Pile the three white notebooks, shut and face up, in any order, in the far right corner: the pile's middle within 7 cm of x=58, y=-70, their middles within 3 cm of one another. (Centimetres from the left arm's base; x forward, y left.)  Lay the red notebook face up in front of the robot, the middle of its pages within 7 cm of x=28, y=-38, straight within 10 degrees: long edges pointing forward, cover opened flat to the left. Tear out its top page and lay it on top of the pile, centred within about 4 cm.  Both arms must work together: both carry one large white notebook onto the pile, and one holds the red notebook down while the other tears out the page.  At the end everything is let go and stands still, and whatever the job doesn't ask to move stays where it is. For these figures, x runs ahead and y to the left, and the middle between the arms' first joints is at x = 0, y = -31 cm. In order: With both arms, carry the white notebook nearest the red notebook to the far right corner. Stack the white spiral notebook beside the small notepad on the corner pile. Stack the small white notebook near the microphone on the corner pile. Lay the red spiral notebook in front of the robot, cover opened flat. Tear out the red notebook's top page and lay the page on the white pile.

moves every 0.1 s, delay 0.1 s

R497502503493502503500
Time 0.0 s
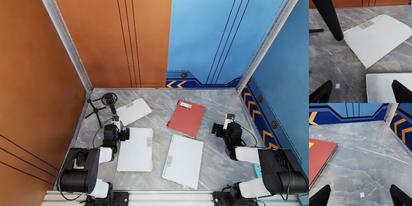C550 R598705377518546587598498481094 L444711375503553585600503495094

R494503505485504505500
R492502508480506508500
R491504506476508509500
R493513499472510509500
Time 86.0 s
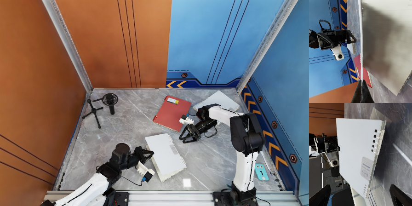C550 R532698347418540460535591520093 L494697330582538543466593483002

R500500498 L502496500
R500500498 L502497499
R500501498 L502498499
R500501498 L501498500
R500501498 L501498501
R500501498 L501498500
R500501498 L501498500
L501498500
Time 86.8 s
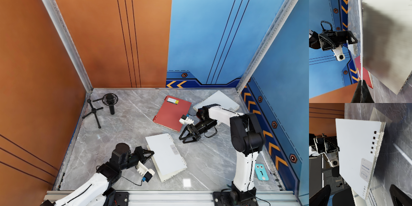C550 R532698347418540460535592520093 L494696330582537543467593484002

L501498500
L501498500
L501498501
L501498501
R490508494500501500500 L501498500
R482515488500502501500 L501498500
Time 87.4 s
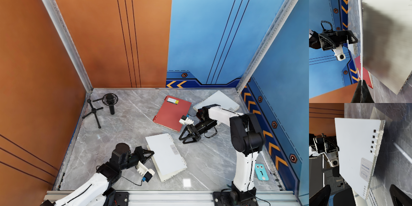C550 R532699346418540459535592518093 L494696330582537543467593484002

R477518486 L501498500
R482508496505502502500 L501498500
R482496505508504504500 L501498501
R483491506509504504500 L500498501
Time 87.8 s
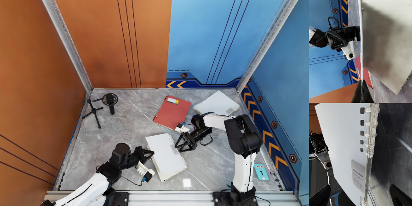C550 R527706339419539456537592512093 L494696330582537543467593484002

R483490503508504504500 L501498501
R483490502507503503500 L501498500
R486491504506503503500 L501498500
R488491506506503503500 L501498500
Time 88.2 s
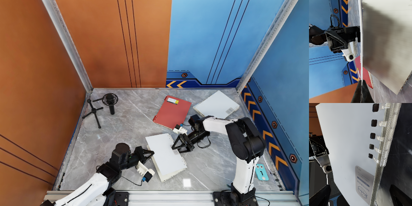C550 R523706336417539459537592512093 L494696330582537543467593484002

R489491505506503503500 L501498500
R489491504506502503500 L501498500
R489490504506502504500 L501498500
R491489506507501504500 L501498500
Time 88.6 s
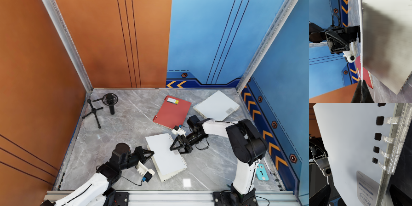C550 R520706335417539460538592511093 L494696330582537543467593484002

R493490507507501504500 L501498500
R495489508507501504500 L501498500
R496490507507501504500 L501498500
R497490506507500503500 L501498500
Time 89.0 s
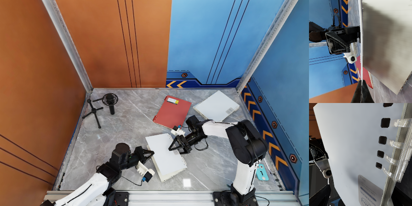C550 R519706335416538461537592510093 L494696330582537543467593484002

R497489506507500503500 L501498500
R497489507507500503500 L501498500
R497489507507500503500 L501498500
R497489507507500503500 L501498500
R497489507507500503500 L501498500
R497489507507500503500 L501498500
R497489507507500503500 L501498500
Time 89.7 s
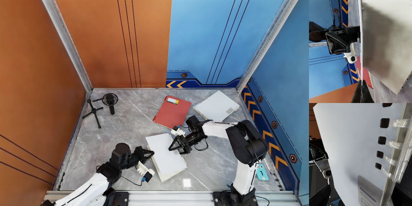C550 R519706335416538461537592510093 L494696330583537542467593484002

R497490506507500503500
R497493506506500503500
R497494506505500502500
R498494505505500502500
